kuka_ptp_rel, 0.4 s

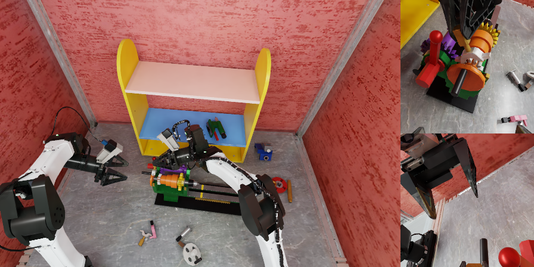R joints 34 127 102 -7 -63 9, 372 131 210, -18 95 -26, 79 -1 -61, 13. L joints 15 106 86 -85 61 91, 334 241 205, 10 -88 -47, -94 -24 25, 70. Camera -60 -33 882, 66 0 -75, 4 -100 3

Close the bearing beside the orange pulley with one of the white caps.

R: PTP_REL {A1 0.01, A2 -0.12, A3 -0.35, A4 0.21, A5 0.01, A6 0.02}
R: GRIP(0.0)
